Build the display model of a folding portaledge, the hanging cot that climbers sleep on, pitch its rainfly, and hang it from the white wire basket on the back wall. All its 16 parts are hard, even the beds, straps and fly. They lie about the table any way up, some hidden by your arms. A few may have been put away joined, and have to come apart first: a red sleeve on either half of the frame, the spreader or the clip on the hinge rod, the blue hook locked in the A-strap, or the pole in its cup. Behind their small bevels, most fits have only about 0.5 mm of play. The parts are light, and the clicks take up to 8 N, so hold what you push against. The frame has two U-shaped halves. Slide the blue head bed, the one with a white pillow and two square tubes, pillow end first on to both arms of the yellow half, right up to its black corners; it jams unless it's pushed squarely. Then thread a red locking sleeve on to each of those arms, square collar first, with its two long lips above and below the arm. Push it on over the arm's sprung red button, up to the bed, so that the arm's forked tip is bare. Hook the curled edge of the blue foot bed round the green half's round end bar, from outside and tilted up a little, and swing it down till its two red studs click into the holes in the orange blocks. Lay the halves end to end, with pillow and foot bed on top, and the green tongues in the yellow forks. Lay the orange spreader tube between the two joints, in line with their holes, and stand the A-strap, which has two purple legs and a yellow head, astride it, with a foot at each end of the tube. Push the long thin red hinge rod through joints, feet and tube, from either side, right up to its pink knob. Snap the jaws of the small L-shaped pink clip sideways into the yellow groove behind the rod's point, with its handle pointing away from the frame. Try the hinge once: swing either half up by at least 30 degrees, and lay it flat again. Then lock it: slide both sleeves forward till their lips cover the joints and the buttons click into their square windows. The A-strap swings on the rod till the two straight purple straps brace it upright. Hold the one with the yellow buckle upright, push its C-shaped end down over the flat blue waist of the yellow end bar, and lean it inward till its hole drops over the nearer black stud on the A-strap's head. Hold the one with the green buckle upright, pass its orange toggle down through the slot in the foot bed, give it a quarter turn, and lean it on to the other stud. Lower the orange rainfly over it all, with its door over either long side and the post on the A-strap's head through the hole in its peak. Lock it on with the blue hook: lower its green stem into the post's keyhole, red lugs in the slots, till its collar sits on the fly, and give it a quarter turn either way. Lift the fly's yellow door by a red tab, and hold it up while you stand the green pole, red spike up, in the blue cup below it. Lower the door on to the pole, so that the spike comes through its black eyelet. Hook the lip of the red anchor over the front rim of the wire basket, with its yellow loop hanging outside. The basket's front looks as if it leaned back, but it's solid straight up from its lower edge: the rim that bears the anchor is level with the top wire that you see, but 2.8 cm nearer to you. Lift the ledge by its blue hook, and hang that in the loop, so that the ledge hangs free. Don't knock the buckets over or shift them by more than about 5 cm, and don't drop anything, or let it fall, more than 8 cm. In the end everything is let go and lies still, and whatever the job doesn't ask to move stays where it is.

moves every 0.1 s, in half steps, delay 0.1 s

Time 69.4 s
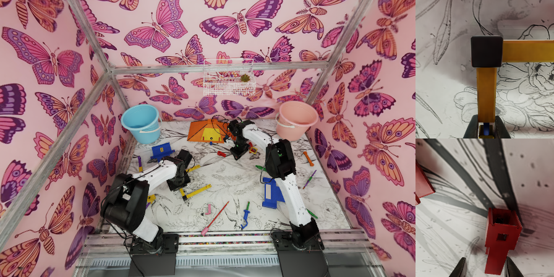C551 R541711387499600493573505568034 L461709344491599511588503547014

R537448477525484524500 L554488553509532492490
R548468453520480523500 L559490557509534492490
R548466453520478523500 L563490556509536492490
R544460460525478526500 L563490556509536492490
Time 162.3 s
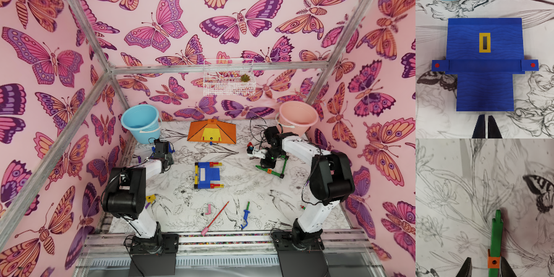C551 R569699367488599507542499591024 L435704384478576562593497536003

R553506476481508483500 L499496504
R544506476481506487500
R538508473482504489500
R536508471482504489500
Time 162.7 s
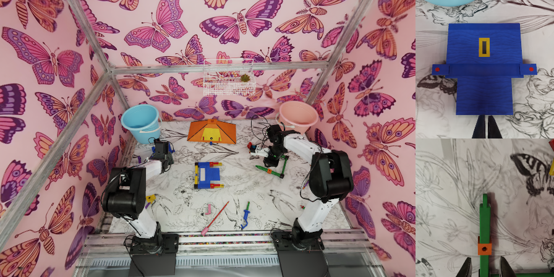C551 R574699369494600505545498589024 L435703384478574563593497536003

R536506471482504489500
R536506473484506489500
R532506472484504491500
R525506469484504493500
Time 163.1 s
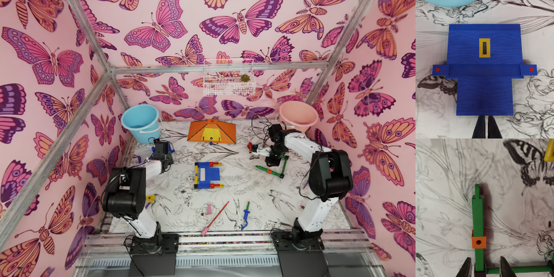C551 R578699369497600504546497589024 L435703384478574564593497536003

R519506468483502495500
R517506469483502495500
R515506469485502497500
R515508469485502497500
